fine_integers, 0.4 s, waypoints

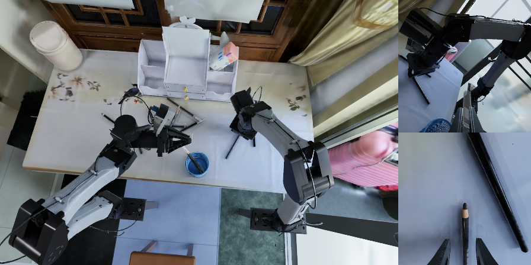R 338 -158 25, 8 -3 -100, -46 -89 -1, 31. L 228 48 238, 8 -99 -7, -73 -10 68, 10. Camera 51 0 885, 30 2 -95, 8 -100 0
33838,-15791,2491,30369,-7461,1287,3069,22792,4755,23799,15711,-6186,6842,957

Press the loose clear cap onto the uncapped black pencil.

33605,-15886,1267,30306,-7449,1107,3005,22786,4748,23789,15716,-6193,6838,416
